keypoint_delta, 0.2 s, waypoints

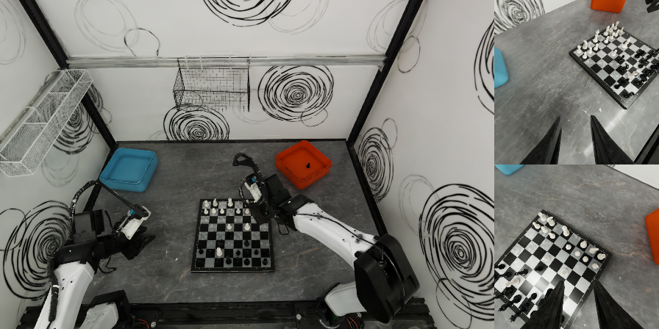R 36 759 441, -35 80 49, 82 0 58, 40. L -314 759 346, 46 69 57, 78 0 -63, 39. Camera 896, 0 77 64, 100 0 0

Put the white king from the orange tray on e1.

R527489480485492496487491508 L499500500509496496503497503
